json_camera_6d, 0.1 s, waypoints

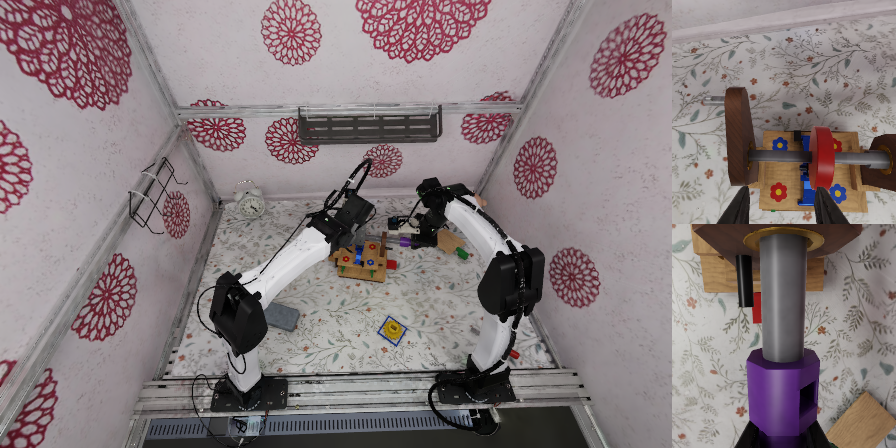R 252 61 889, -16 54 83, 19 -81 56, 22. L 39 11 835, 13 -7 99, 99 13 -12, 38. Camera 891, -1 -64 -77
{"right": {"position": [0.252, 0.061, 0.889], "rotation": [-0.969, -0.244, -0.029, 0.186, -0.806, 0.561], "gripper": 0.022}, "left": {"position": [0.039, 0.011, 0.835], "rotation": [0.116, -0.989, -0.088, 0.985, 0.126, -0.116], "gripper": 0.038}}

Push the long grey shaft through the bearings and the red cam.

{"right": {"position": [0.221, 0.058, 0.897], "rotation": [-0.966, -0.251, -0.062, 0.172, -0.802, 0.572], "gripper": 0.000}, "left": {"position": [0.039, 0.011, 0.835], "rotation": [0.110, -0.990, -0.084, 0.986, 0.119, -0.120], "gripper": 0.039}}
